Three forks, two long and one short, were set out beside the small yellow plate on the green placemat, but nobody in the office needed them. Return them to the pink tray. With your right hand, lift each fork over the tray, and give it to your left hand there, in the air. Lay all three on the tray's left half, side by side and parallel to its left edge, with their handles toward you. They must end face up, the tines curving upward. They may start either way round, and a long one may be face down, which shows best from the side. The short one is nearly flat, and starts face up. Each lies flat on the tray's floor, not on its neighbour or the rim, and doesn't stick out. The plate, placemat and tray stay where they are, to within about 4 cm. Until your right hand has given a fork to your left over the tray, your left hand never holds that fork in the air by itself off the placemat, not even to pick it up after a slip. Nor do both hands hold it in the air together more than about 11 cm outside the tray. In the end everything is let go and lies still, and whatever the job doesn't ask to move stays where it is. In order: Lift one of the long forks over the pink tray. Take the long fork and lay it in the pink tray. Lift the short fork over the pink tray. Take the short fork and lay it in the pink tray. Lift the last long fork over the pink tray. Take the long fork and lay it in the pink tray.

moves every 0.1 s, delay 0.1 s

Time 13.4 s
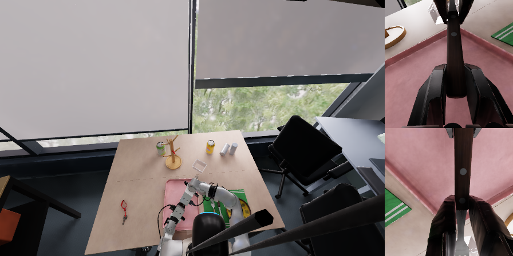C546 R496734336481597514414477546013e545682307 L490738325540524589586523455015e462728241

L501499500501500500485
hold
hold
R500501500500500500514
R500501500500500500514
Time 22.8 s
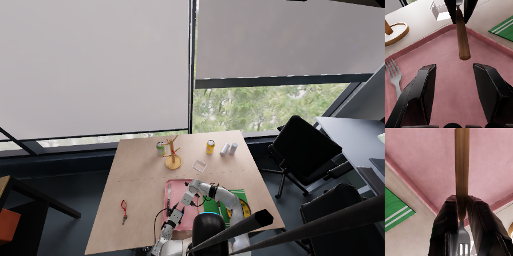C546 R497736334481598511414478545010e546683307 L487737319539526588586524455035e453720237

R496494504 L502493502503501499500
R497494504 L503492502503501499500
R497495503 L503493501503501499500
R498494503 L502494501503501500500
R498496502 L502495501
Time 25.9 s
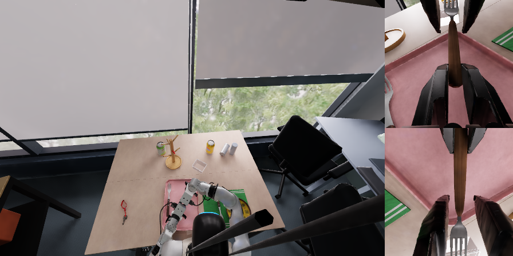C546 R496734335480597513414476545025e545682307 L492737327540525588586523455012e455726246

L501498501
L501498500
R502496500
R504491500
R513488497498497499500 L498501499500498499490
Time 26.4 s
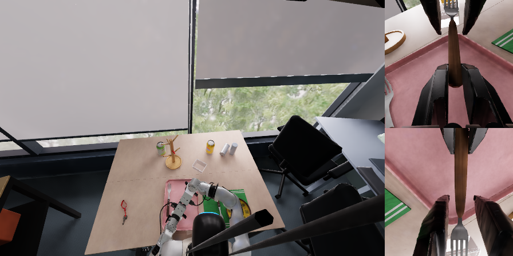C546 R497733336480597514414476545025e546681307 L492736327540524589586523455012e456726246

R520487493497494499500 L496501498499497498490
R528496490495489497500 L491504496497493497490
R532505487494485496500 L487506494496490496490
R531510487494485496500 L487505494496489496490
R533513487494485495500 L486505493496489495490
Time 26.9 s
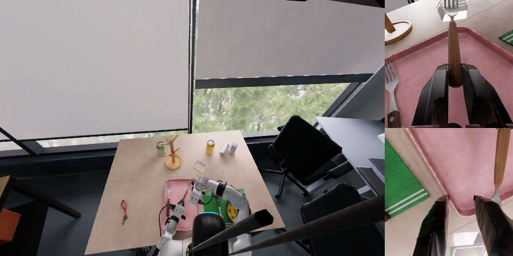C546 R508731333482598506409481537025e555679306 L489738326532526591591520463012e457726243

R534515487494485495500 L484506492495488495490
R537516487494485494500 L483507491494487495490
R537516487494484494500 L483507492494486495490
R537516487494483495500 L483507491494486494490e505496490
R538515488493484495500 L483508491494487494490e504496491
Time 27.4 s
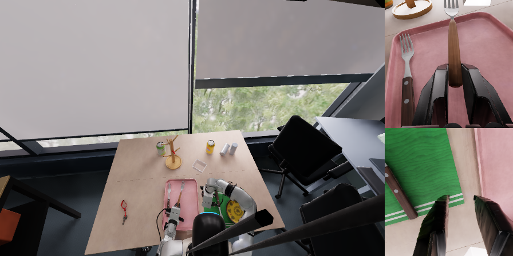C546 R524737328489599495402490518025e564681304 L481741323515531594597511480012e461725238

R525510492496490496500 L490504494497492496490
R521509493496491497500 L493505495497493497490
R521510493496491497500 L494506495497493497490
R523510493496491497500 L494507495496492496490
R520508493496493497500 L495506496497493497490
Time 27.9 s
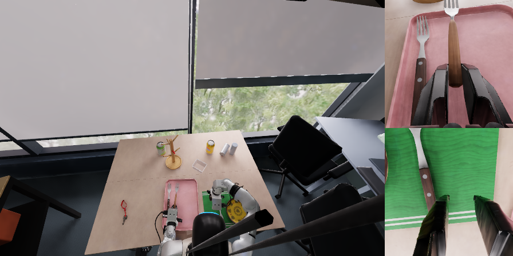C546 R536741325496599488400496503025e568684303 L477744320504535593600505494012e463725235

R517507494497494498500 L496505496497495498490
R512506495497496498500 L498503497498497498490
R510505496498496499500 L499504497498498498490
R508505496498497499500 L500503498498498498490e497499500
R509505496498497499500 L500504498498497498490e496499501
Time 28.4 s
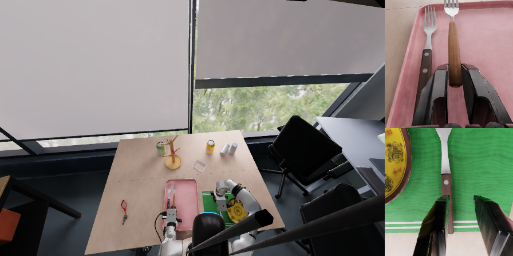C546 R542743323500599485400499495025e570685302 L475745320499538592600503501012e465725235

R509504497498497499500 L501504498498498498490
R509504497498497499500 L502505498498498498490
R507504497498498499500 L502504498
R505503497 L502504499
R503503497 L502503498
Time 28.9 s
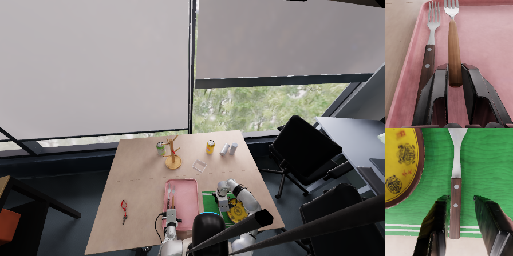C546 R545744323501599484400500491025e570685302 L474746319496540592600501504012e464725235

R502503497 L502503498
R501502497 L502503498
R501502498 L502502499
R501502498 L501502499
R501502498 L501501499
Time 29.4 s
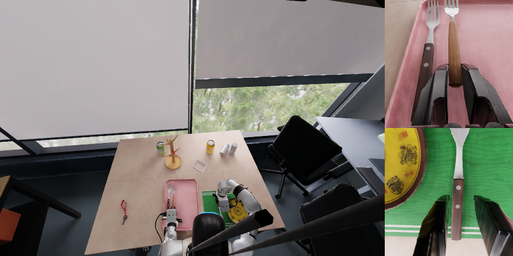C546 R545745322502599483400500491025e571685302 L474747319496540592600501504012e464725235

hold
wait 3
R499505500502500500500 L499503500498500500490
R500510500505500500500 L498507500495500499490
R500516501507500500500 L497512499492500499490
R498520503508499501500 L496515499491500500490
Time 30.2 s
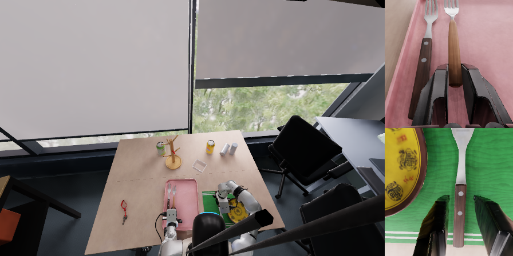C546 R546748321502599485400501492025e571687301 L475749319497544590600500503012e464726235

R498517503506499501500 L497513499493500500490
R499511504504499500500 L497511499496500501490
R498505503 L497506499
R498503503 L498503500
R498502502 L499503499
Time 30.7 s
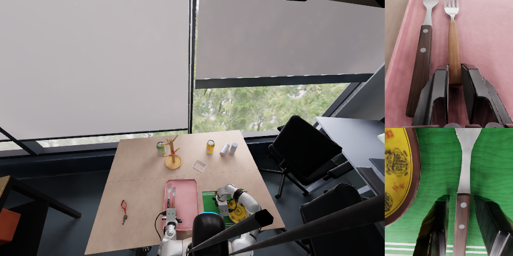C546 R546754321502599490400501490025e573690301 L474752319497549587600499504012e464727237

R498502501 L499502499
R497502501 L499502499
R497502501 L499502499
R498502501501501501474 L499502499499500500514
R498502501501501501474 L500502499499500500508
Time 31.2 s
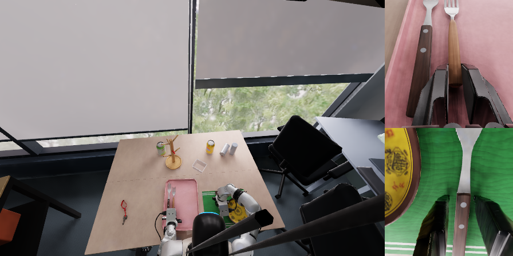C546 R546754322503599490401502490019e573690301 L474752319497549587600500504013e464726237

R496502500500501502488 Le495499501
R497502500500501501488 Le495499501
R496502500500500501488
R496502500
R496495500 L500496500502500500500
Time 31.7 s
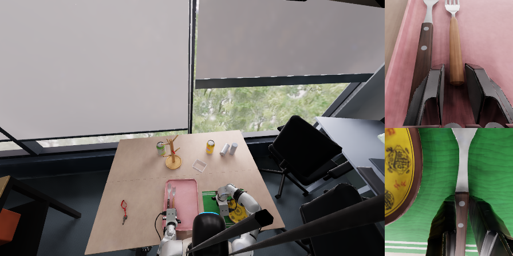C546 R546754322503600490400502490013e573690301 L474753318497550586600501503019e463726237

R496489500 L500491500504500500500
R494479499501498501490 L500482500508501501500
R493471499502495500490 L501475499511502501500
R486475498503489500490 L500473500511507503500
R481483497503484499490 L501475501509512504500
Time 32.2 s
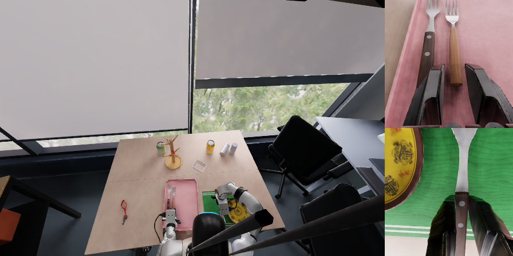C546 R544747322502600493401502487013e573686301 L474748317498544590600500502019e461724235

R477490497504480498490 L499478502506517506517
R474492499506478498490 L500482502504520506517
R474493500507477498490 L499484502503521506509e470477505
R475493501508477499490 L499485502503521507500e471476506
R475493501508477499490 L498487502503521507500
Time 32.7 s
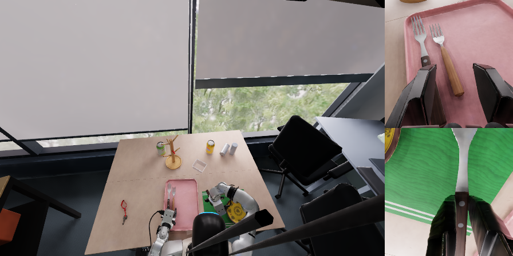C546 R534743321507600499409506458013e566684304 L474741317521540589596510473035e452716235

R474493501508476499490 L497486502503521506500
R473493501508476498490 L496486502502521507500
R473493501508477498490 L496486502502521507500
R474493501507477499490 L496486502503521507500
R474493502507477499490 L495487502503521507500
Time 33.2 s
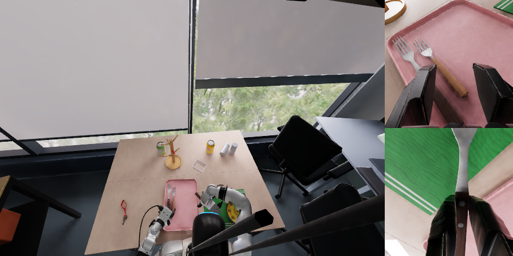C546 R523742320508599511430513429013e557684306 L475737317547542578579518442035e443707239

R474492502508477499490 L495486502503521508500
R474492502508478499490 L495486502503521508500
R474492502508478499490 L495485503503521508500
R474492502508477499490 L495485503503521507500
R474492502508477499490 L494486503503521507500
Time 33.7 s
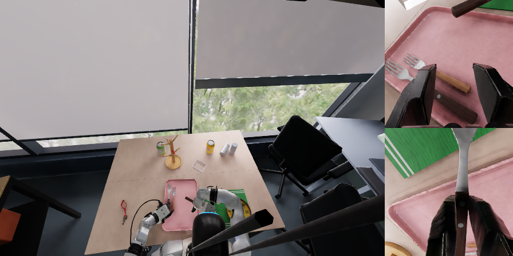C546 R511740319504598521460521411013e547684307 L474734315566548558553526419035e438702245

R475492503508479499490 L494486503503520507500
R483493504506486499490 L495489503503513505500
R486494504505489499490 L496492503502511504500
R487495503505489500490e490494497 L497493503502510503500
R486496501504489500490e491492497 L497493504502510504500
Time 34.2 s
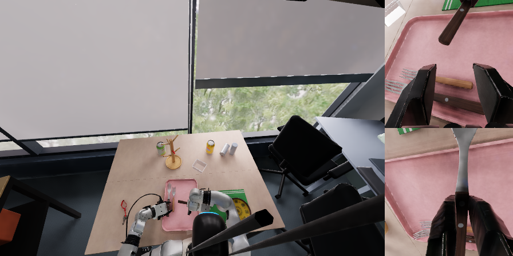C546 R503738319500596528484528405013e539686306 L474731315575553540528530409035e436700252

R489496504505490500490 L497494503502508503500
R493499503503494500490 L497494504502505502500
R493497503504494500490 L498496505502506502500
R492497501503494500490e495489497 L499497505502509503500
R490497500503492500490e494486497 L499499505503511504500
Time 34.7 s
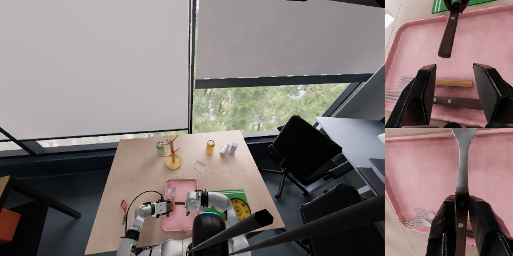C546 R499738319498595531496531405013e536684305 L474730315578555530514531406035e435699256

R493498502503495500490 L498501504502509504500
R496500502502497500490 L498501504502506503500
R497499502 L497499504501503502500
R498498503e500493499 L496497505
R498498503e500493499 L496495505
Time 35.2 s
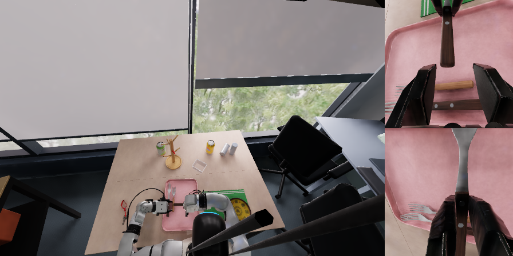C546 R497737319496595532501532405013e534681304 L475732315580557520502531405035e435700261

R498499502 L496494505503499501500
L497494506503499501500
L498494506503499501500
L498496504
L499498502
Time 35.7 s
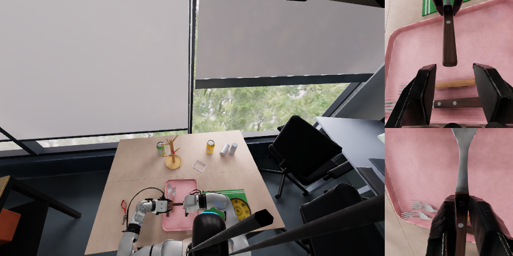C546 R497737319496594533502534406013e534680304 L474731316579558521501532405035e435700262

hold
hold
hold
L505502501
L509504503500499499500
L519509504
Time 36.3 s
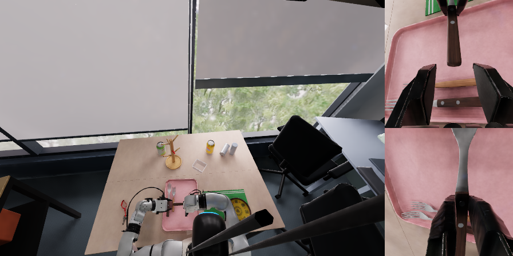C546 R497737320496594534502534406013e534679304 L475731317579557523503533406035e435700262

Re500489498 L524513505
Re499486497 L523513503
L519513500
R502502498 L511509498
L506506498
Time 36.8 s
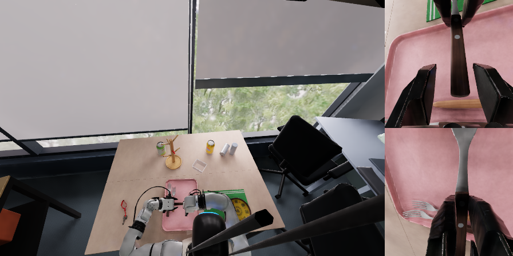C546 R497737320496594534502534406013e533677303 L483734320579557523504533406035e436702265

L503503498
L503502498
L503501498500500500464
L502501498500500500464
L501501499500500500480
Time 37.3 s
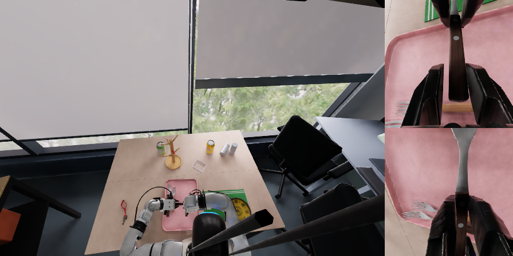C546 R497737320496594534502534406013e534676303 L484735319579557523504533406018e436703265

L501500500500501500486
L500500500500501500486
L500501500500500500486
hold
hold
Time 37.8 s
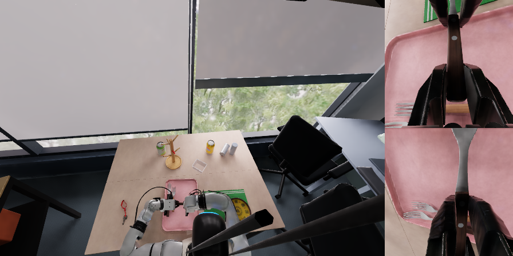C546 R497737320496594534502534406013e534676303 L484735319579557523503533406015e436703265

R499500500500500501514
R499500500500500501514
R499500500500500500511e499496498
Re498496498
R501501501
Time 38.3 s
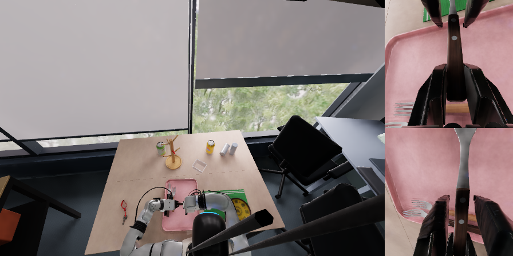C546 R497736320495594534502535406025e534676303 L484735319579557523503533406015e436703265

R501502500
hold
R501496498
R501491496
R511485494 L500500500500498499490
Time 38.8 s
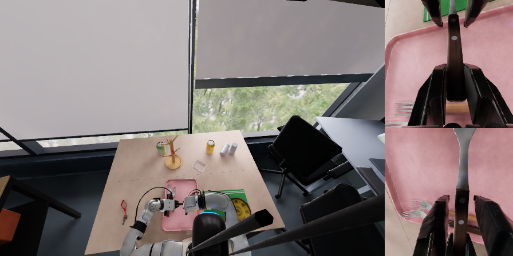C546 R497736319496594534502534406025e534674303 L484735319579557523503533406015e436703265

R520481493 L500500499500497499490
R531486493500499500540e530480501 L501500499500493497490
R535492493500498500540e534484501 L501499500500490497490
R537498494500499500540 L501499501500489496490
R538500494499499500522 L501499502501487496490
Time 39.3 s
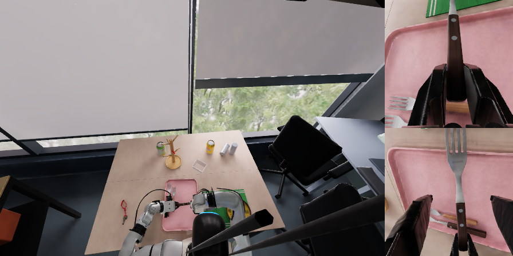C546 R509730318495593535500535406066e545668303 L484737318578556529514531406015e436703262

R538501495499498499510 L500500502501485495490
R532501496 L501500500501486496490
R522500497 L501500501501484495490
R515500498 L501501501501481494490
R508500499 L500502500501479493490
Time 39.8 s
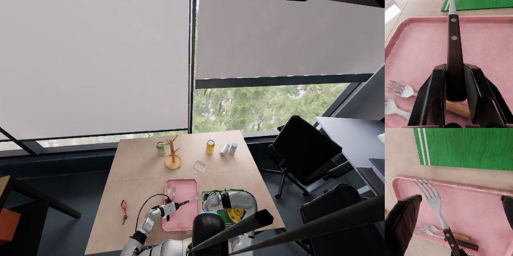C546 R523730316496594534501534406081e559668302 L483738318572551547538529412015e437704255

R503499500 L500502499501478494490
L500502499500478494490
Re499494497 L501503499500479494490
Re499493497 L501504498499479494490
L502506495499479493490
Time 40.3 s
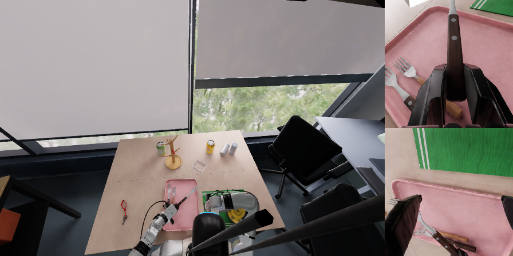C546 R525730316496594534502534406081e561668302 L482739319555544571569524431015e440708246

L502506495499479493490
L503506495499480493490
L503506495499480494490
L503506494498480494490
L504506494498480494490
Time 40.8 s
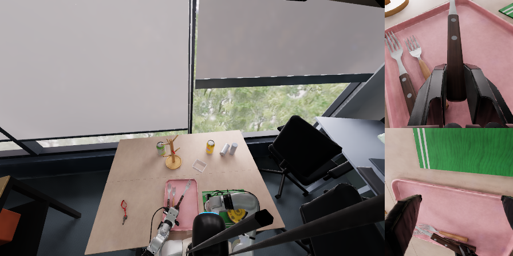C546 R525730316496594534502534406081e561667301 L481742318532540586590514460015e447715240

L504506494499480494490
L504506495499480494490
L504506495499480493490e521515496
L505506496499483494490e518512499
L506507496499485495490
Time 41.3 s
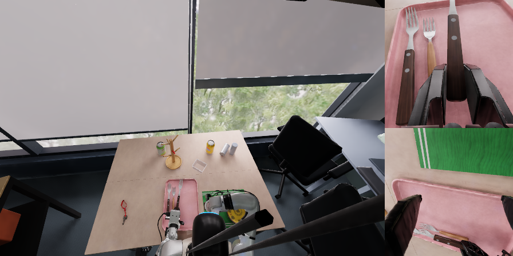C546 R525730316496594534502534406081e561667301 L481745317505540591600504492015e456722237

L505505496500491496490
L505503497500496498490
L505500498
L506499498
L506499497
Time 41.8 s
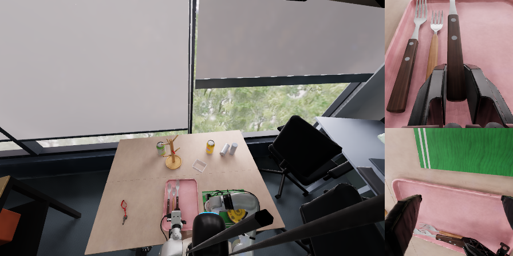C546 R525730316496594534502534406081e561667301 L481747317495541591600501505015e461725237

L506499497
L505498499
L503497500
L502499500
hold
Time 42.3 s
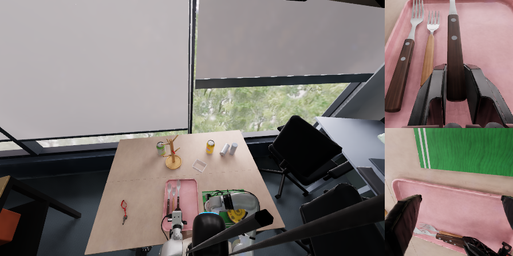C546 R525730316496594534502534406081e561667301 L482746317496540591600501504015e461725237

hold
hold
hold
L499504499497499500490
L498508499495499499490
L498514499491499499490
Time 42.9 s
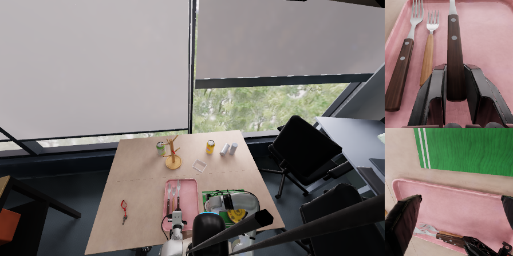C546 R525730316496594534502534406081e561667301 L482747316496541591600501504015e461725237

L497517499490499499490
L498517498491500499490
L498515498493500500490
L499509499496500500490
L499505500
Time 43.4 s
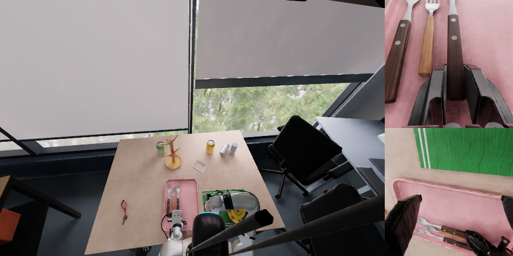C546 R525730316496594534502534406081e561667301 L481752316496551586600501504015e462726239

L499503499499500500514
L499503500499500500507e495499502
L499502500e495499502
L500503499
L500502499
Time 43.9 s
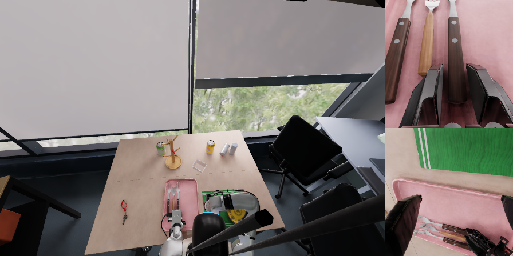C546 R525730316496594534502534406081e561667301 L481753316496551586600501504022e461726239

hold
hold
L500497499502500500500
L500493498503500500500
L499482498508500501500
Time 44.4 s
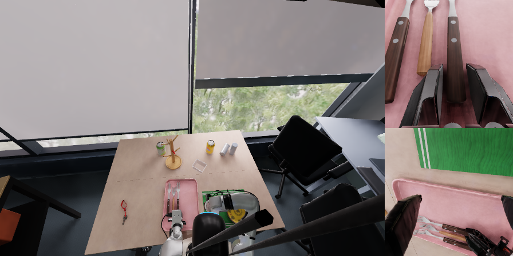C546 R525730316496594534502534406081e561667301 L481753316496551586600500504022e460726239

L498473498512500501500
L493469493516500501540
L488467490518500501540
L486470489517500501540
L486472491516500501526
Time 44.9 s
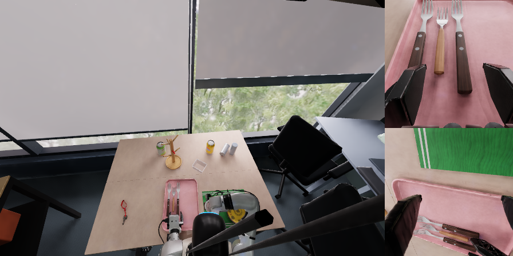C546 R525730316496594534502534406081e561667301 L478744311495538592600500505061e458719232

L490481495511500501514e491483493
L494488498507500502500e492491499
L498493501504500501500
L499497500
hold
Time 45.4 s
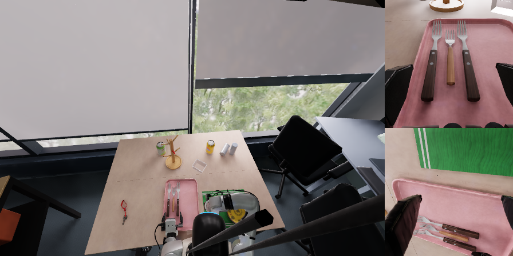C546 R525730316496594534502534406081e561667301 L475738310495526596600500505081e456713228

hold
hold
hold
hold
hold
